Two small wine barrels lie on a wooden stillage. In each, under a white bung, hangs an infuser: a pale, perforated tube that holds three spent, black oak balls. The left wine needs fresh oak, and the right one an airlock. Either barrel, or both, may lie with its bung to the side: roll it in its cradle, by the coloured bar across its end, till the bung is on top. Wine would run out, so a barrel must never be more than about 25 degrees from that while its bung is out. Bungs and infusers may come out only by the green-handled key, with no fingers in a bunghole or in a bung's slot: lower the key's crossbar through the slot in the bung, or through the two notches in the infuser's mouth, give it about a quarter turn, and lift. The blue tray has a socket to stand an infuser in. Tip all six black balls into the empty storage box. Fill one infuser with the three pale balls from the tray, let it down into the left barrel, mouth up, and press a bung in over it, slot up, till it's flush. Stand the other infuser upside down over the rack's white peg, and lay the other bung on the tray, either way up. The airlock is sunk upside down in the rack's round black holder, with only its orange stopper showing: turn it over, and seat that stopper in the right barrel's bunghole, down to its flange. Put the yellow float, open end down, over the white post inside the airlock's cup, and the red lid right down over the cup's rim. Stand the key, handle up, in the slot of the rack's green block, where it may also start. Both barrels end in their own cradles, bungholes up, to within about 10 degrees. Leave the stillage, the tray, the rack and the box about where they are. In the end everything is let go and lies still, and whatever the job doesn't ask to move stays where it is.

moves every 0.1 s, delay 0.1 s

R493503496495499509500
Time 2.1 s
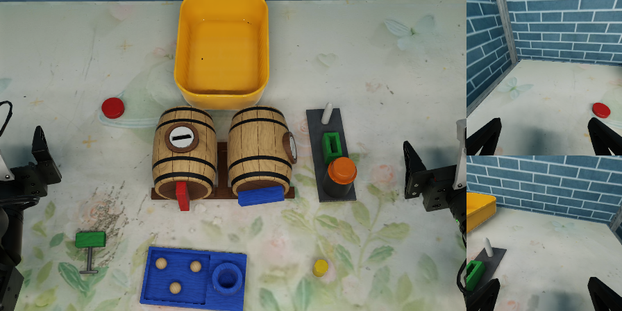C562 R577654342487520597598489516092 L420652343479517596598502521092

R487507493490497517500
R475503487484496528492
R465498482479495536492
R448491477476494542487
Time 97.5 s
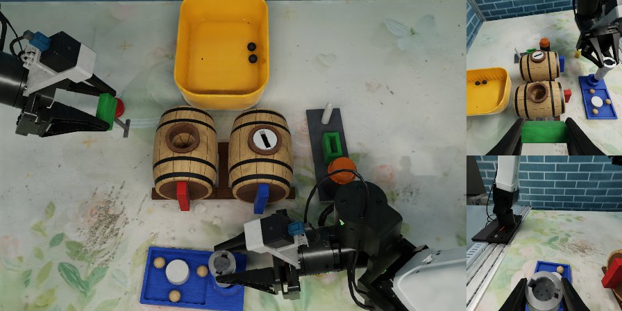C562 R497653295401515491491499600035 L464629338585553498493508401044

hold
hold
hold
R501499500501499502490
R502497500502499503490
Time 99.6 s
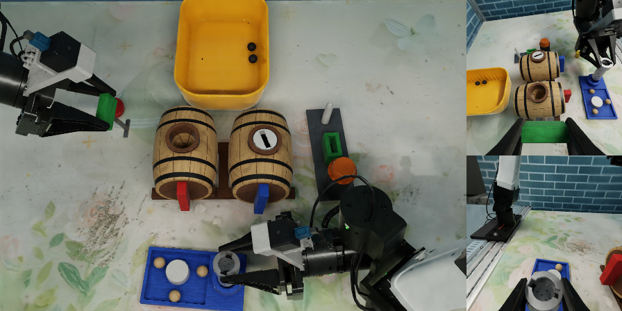C562 R498655295401512491490497600035 L464629338585553498493508401044

hold
hold
hold
R499498501
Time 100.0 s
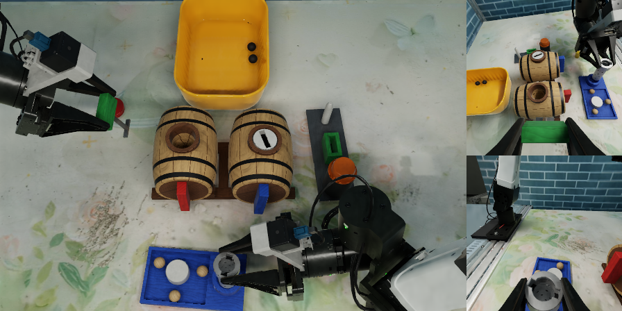C562 R498655295401513491490499600035 L464629338585553498493508401044

R499498501
R499498501
R499498501
R499498501
hold
R500499500
R501500500
R501501501
R501501501
R502502502
R501502502501500501490
R501501502502500502490
R501501501503500502490
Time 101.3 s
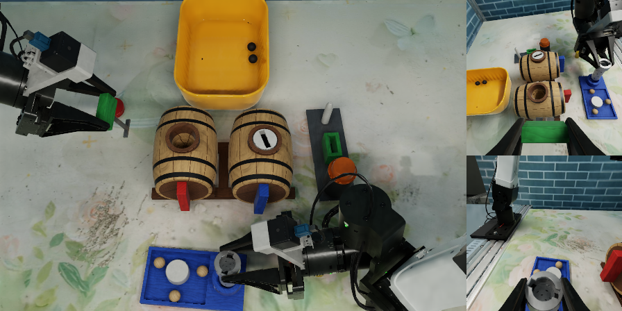C562 R498656296401513491491499600035 L464629338585553498493508401044

R501500501503500503490
R501502500
R501506499501500501490
R501506499
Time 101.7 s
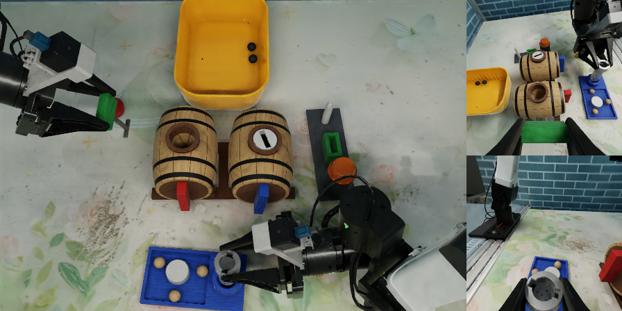C562 R498657296401512491491497600035 L464629338585553498493508401044

R502506499
R501507499
R501509499
R501511499
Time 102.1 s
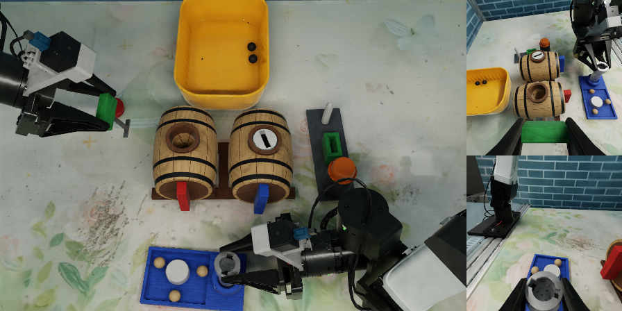C562 R498659296401512491491498600035 L464629338585553498493508401044

R500512499
R500508499501500500490
R500504499
hold
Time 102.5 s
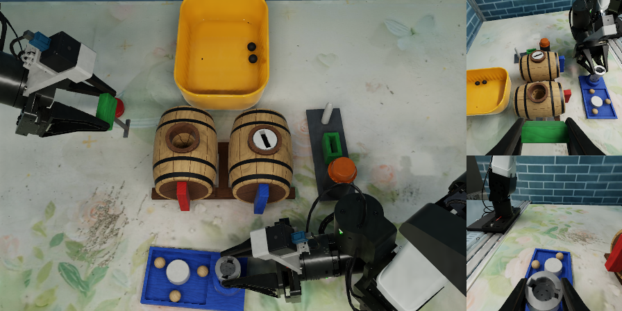C562 R498663296401513491491499600035 L464629338585553498493508401044

hold
hold
hold
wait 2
R501502500
